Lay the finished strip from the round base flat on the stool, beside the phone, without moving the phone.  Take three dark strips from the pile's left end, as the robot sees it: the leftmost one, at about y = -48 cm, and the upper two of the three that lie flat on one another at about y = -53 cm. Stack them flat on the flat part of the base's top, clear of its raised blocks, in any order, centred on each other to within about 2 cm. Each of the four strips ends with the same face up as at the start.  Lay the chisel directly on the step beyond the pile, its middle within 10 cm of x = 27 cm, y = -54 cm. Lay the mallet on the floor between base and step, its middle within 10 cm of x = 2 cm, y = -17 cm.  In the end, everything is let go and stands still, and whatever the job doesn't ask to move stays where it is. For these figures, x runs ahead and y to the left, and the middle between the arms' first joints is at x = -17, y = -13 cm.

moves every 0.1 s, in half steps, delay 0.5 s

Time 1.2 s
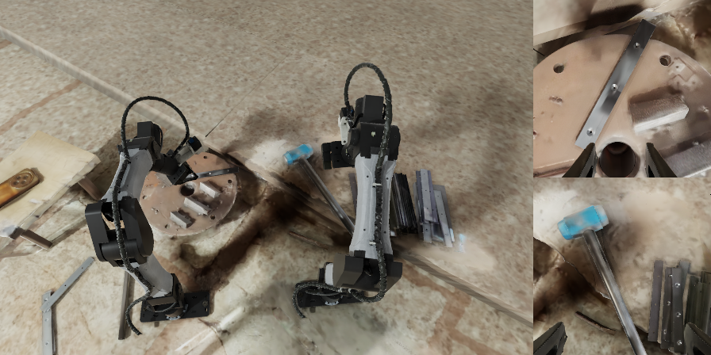C557 R548661372498588547600498508093 L439705390547584528554498416038

L521482491503512488500
L519486492501510490500
L519486492499508490500
L517488494499506492500
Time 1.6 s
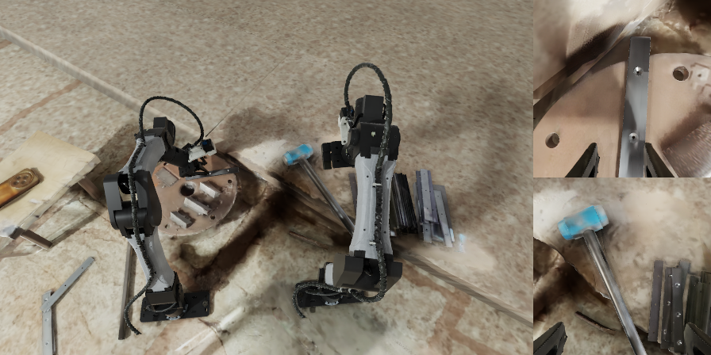C557 R548661372498588547600498508093 L445711398558579520525505403037

L512492498499502494500
L506498499
hold
hold
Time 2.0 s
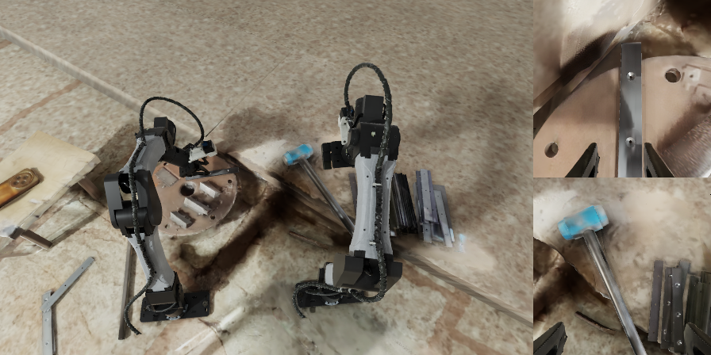C557 R548661372498588547600498508093 L446710397560578518521507403037

L498504502
L498504502
L498504502
L498504502
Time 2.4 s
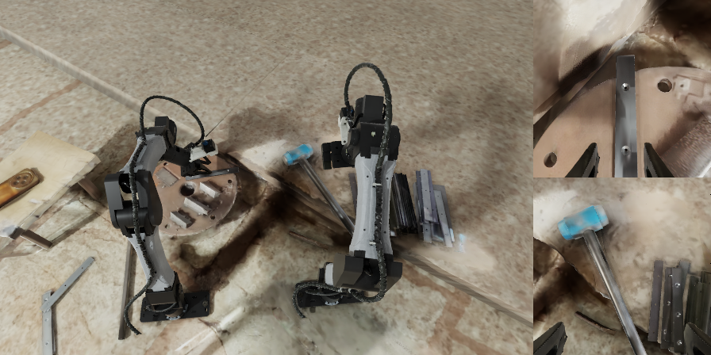C557 R548661372498588547600498508093 L448708397563576517520506402037

L498504502
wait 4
L500516498494500501500
L502532498490502501500
L500538498488502500500
L500536498490502501500
L499528496492502501500
L498522498494502501500
L497526496492502501500
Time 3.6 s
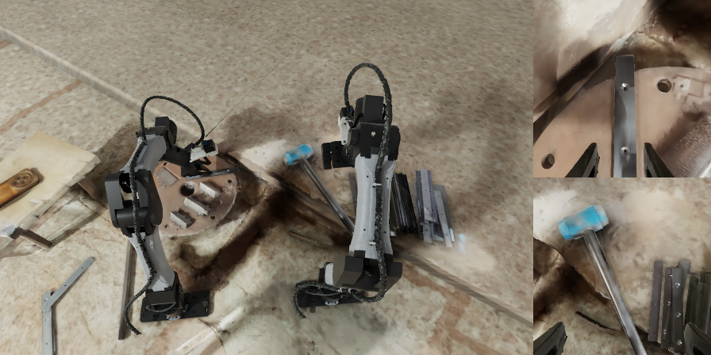C557 R548661372498588547600498508093 L448710397563576516520504402037

L495536495490502501500
L495536493492502501500
L495536493492502503500
L495536491493502505463
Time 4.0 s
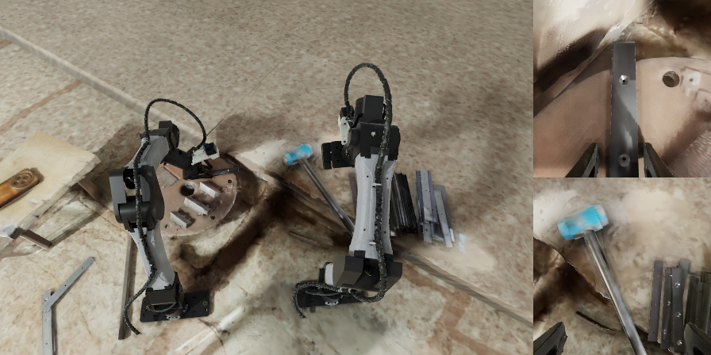C557 R548661372498588547600498508093 L448715397563576512520499402037

L495536491493504505463
L494536487491504507480
L494536487491504507480
L494536487491502507480
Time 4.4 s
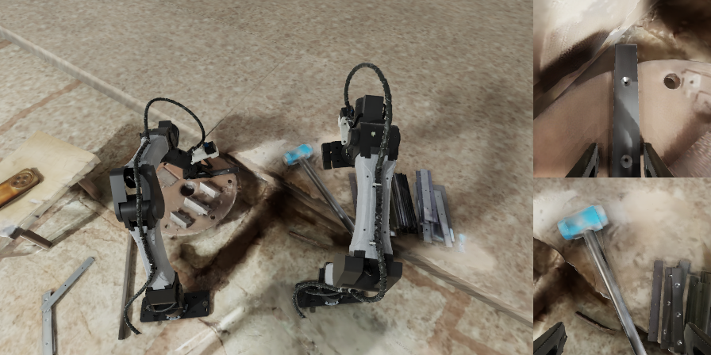C557 R548661372498588547600498508093 L448715397565575511520497402037

L498518488497502508490
L500500488501504506490
L501474488501502506490
L501450488501502506490
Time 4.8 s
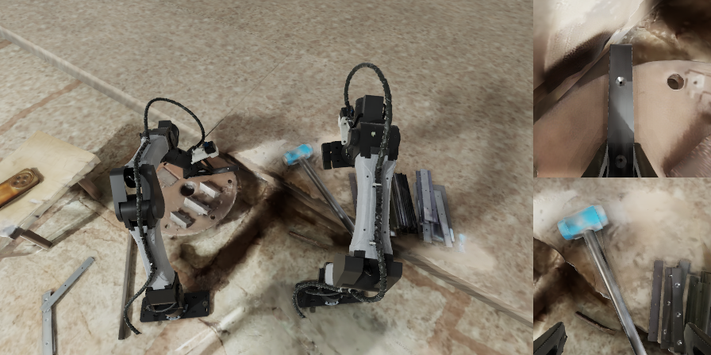C557 R548661372498588547600498508093 L448715398565575512520498402021

L501430488499502508490
L501412490501502506490
L501424494
L501448490
L502466486
L501466490
L503466494
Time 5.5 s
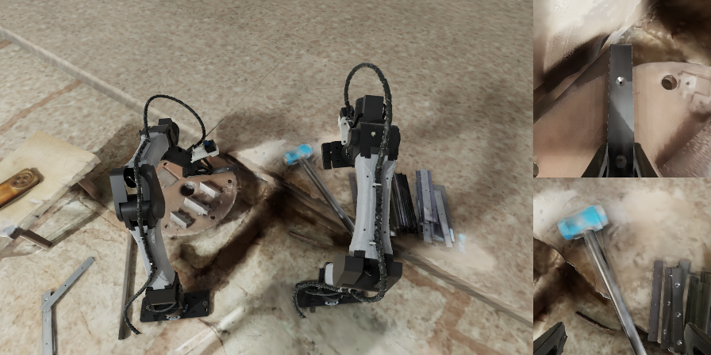C557 R548661372498588547600498508093 L448710398563577511520497402021

L502466496506502501490
L502466498508502501490
L502468500508502499490
L502476500508502499490
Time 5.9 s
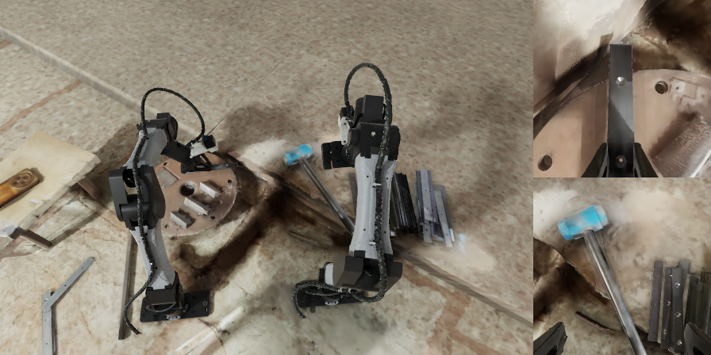C557 R548661372498588547600498508093 L448708397563577509520495402021

L502486502
L502496502
hold
hold
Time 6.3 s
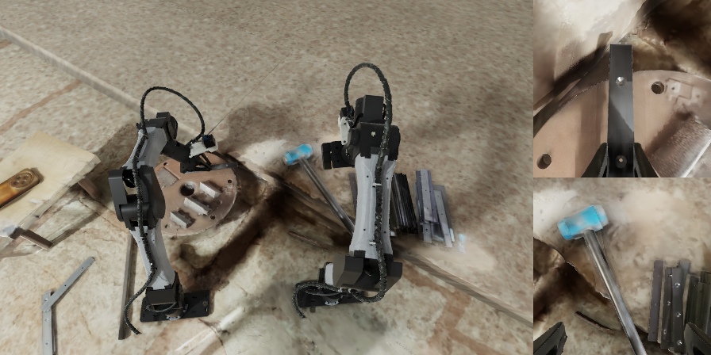C557 R548661372498588547600498508093 L448706397563577509520496402021

hold
hold
hold
hold
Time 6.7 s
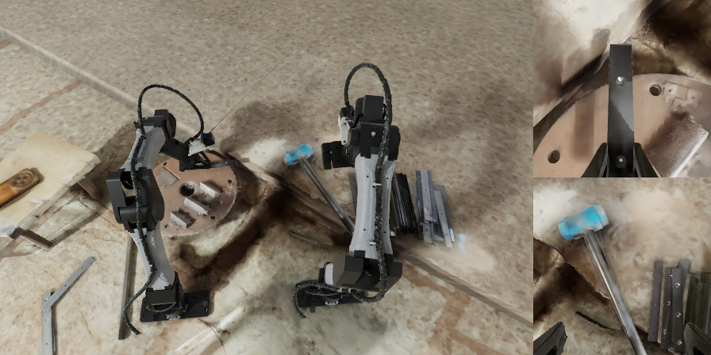C557 R548661372498588547600498508093 L448703397563577511519498402021

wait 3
L480492499498488498490
L460480499500478498490
L420456496500456496490
L384434492501438494490
L356416492503422494490
L348410493503416492490
L348420491503412492490
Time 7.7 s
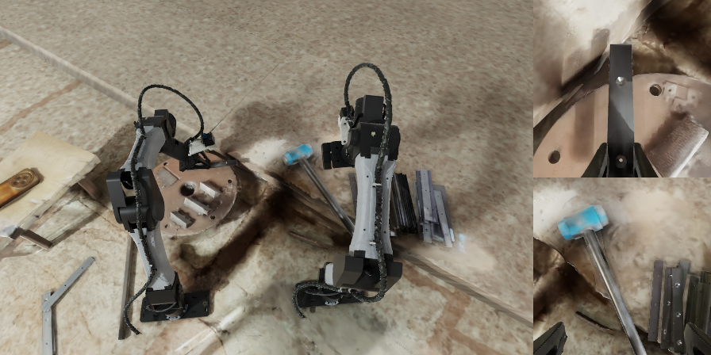C557 R548661372498588547600498508093 L447703397563577511520498402021

L346434493501412490490
L338448492501410492490
L329458495501408492490
L319468495502406496490
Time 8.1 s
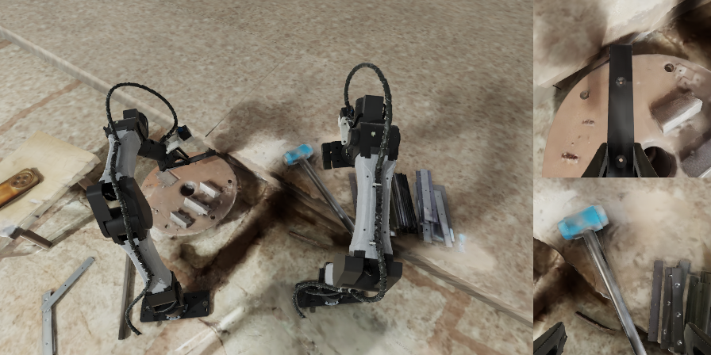C557 R548661372498588547600498508093 L426691396556575535552500415021

L313474497504404500490
L305480498506404503490
L301484497507404507490
L293488496509404509490
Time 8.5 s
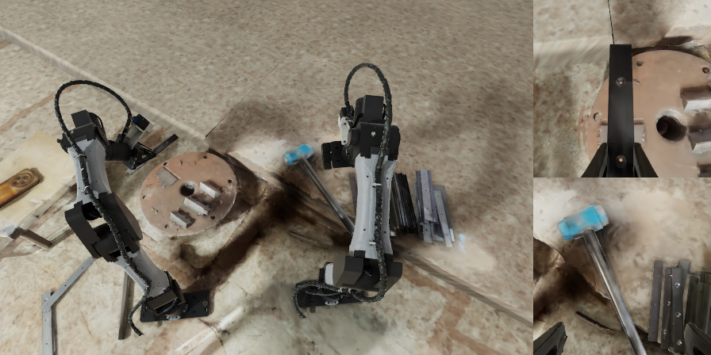C557 R548661372498588547600498508093 L401680393539572557584497445021

L287492497511402511490
L278498498511402511490
L275502498509400511490
L279498494508402513490
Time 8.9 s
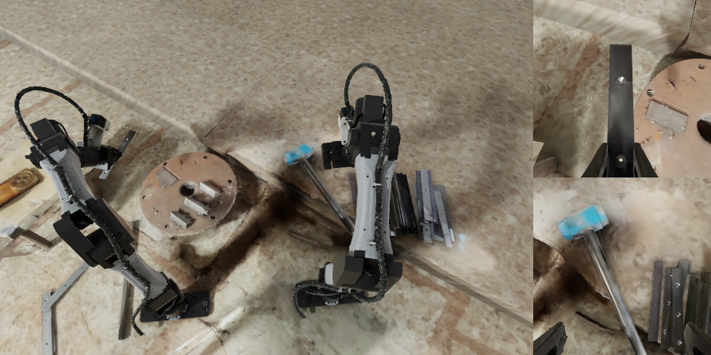C557 R548661372498588547600498508093 L375678391513572568599494487021

L286494489508404515490
L318488487508418515490
L347486485508430515490
L395488485506450515490
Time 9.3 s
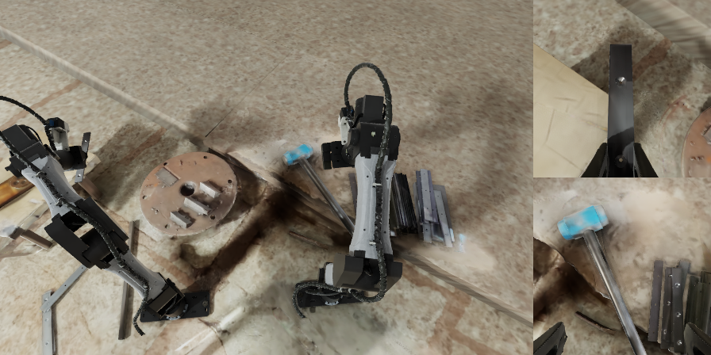C557 R548661372498588547600498508093 L347679389483572568595495529021

L429490485504464513490
L449490488504474513490
L453490492504480513490
L454490494504482513490
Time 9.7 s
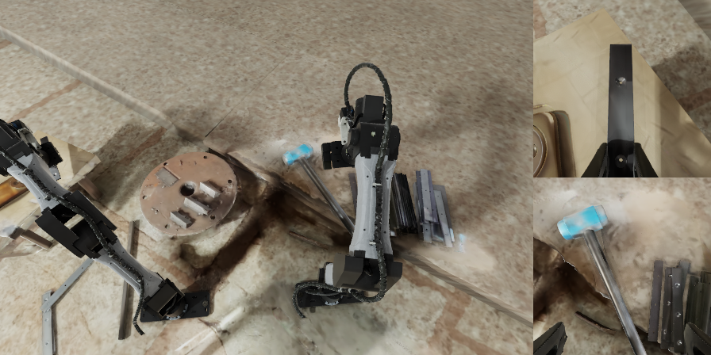C557 R548661372498588547600498508093 L323680389459571558579496561021

L456488495504484513490
L460488497504486513490
L468490498505490511490
L478490499503494508490
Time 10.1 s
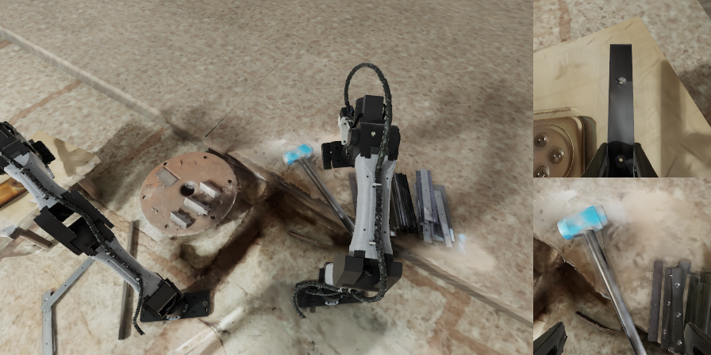C557 R548661372498588547600498508093 L320680388454571554574497568021

L488492502503498506490
L496496501
hold
L504504500
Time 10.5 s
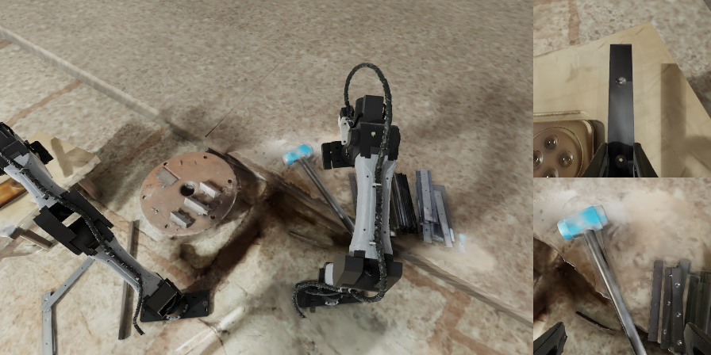C557 R548661372498588547600498508093 L316680387449569552570498572021

L504506499
L504506499
L504506499
L504506499
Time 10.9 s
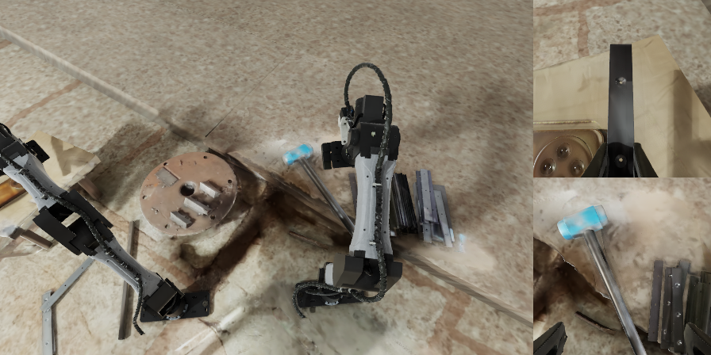C557 R548661372498588547600498508093 L313678388446566552569499573021

L504506499
L504506499
L504504499
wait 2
L502496500
L502496500
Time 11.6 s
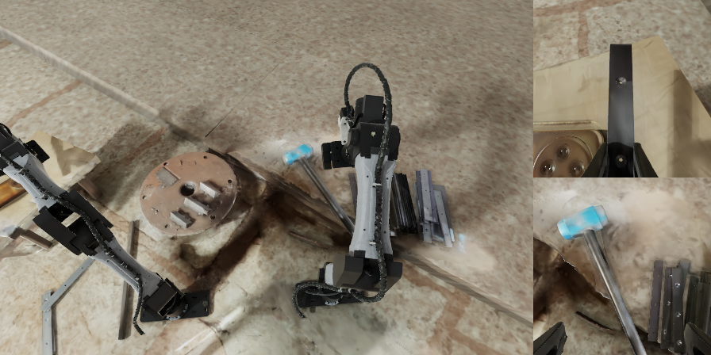C557 R548661372498588547600498508093 L314679387446566552569499573021

L509508507498502498490
L518522514497504496490
L520540515493504493490
L520552515491504491490
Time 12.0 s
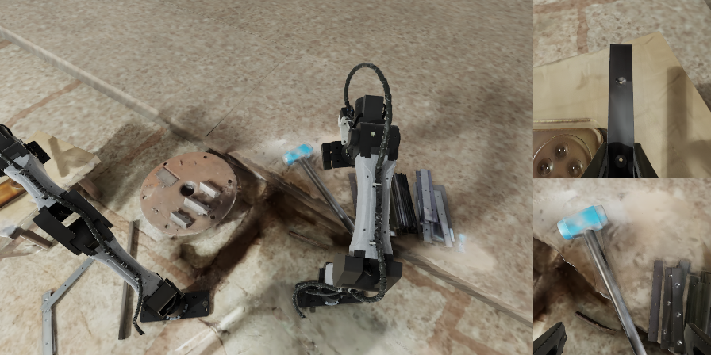C557 R548661372498588547600498508093 L314679387446567552569499573021

L516546516493504491490
L510544513493502493490
L505548509493502491490
L505554507493502491490
L505546509493502491490
L503536506495502493490
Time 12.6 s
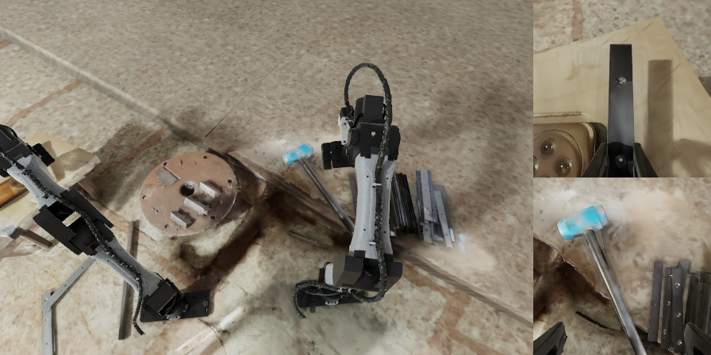C557 R548661372498588547600498508093 L316684388449570550570499572021

L503526508
L503526508
L503526508
L503526508
